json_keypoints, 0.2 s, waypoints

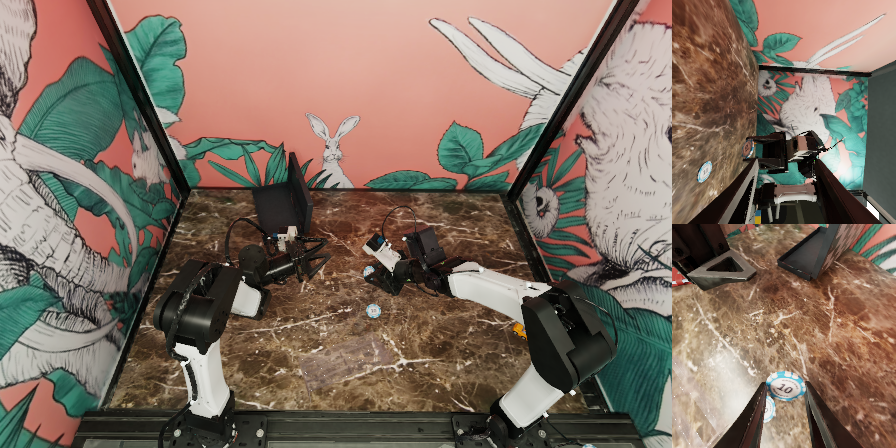R 346 -41 103, 34 66 -67, 85 -52 -8, 39. L 375 85 169, 42 -90 5, 5 8 100, 57. Camera -124 67 878, 64 -1 -77, 0 -100 2
{"right": {"points": [305.2, -120.3, 184.0, 321.0, -26.0, 105.7, 370.9, -56.6, 101.0]}, "left": {"points": [324.0, 193.6, 163.1, 376.9, 88.3, 208.0, 372.9, 81.9, 130.9]}}

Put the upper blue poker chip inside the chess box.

{"right": {"points": [324.4, -115.5, 204.5, 346.0, -3.4, 158.5, 395.8, -27.1, 157.1]}, "left": {"points": [324.0, 193.6, 163.1, 376.9, 88.4, 208.4, 372.9, 81.9, 130.5]}}
